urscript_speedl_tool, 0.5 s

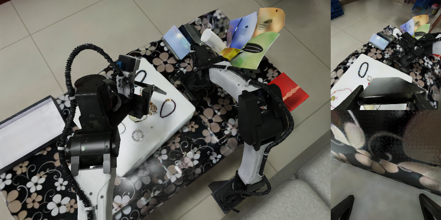R 58 796 354, -56 83 -7, 63 37 -68, 94. L -63 510 254, 39 50 78, 91 -10 -39, 65. Camera 837, 1 94 34, 100 -1 0

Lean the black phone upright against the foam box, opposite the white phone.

speedl(in_tool([-0.044, 0.031, 0.001, 0.03, 0.04, 0.07]), a=5) # right
rq_move(1) # right
speedl(in_tool([0.000, 0.000, 0.000, 0.00, 0.00, 0.00]), a=5) # left
rq_move(190) # left
